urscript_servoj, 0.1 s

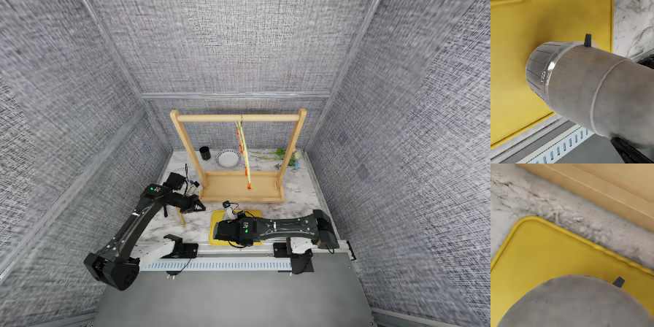R joints 87 82 67 -51 35 52, 110 17 178, 59 31 -74, 47 -88 0, 83. L joints -16 61 62 -78 41 -17, 146 150 216, 0 -68 -74, -7 -73 68, 0. Camera -125 -58 892, 63 0 -77, -1 -100 -1
servoj([1.5254, 1.4303, 1.1763, -0.8818, 0.6090, 0.9036]) # right
rq_move(26) # right
servoj([-0.2715, 1.0679, 1.0894, -1.3551, 0.7075, -0.2890]) # left
rq_move(255) # left

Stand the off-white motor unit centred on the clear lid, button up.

servoj([1.5231, 1.4411, 1.1772, -0.8961, 0.5989, 0.9036]) # right
rq_move(140) # right
rq_move(254) # left
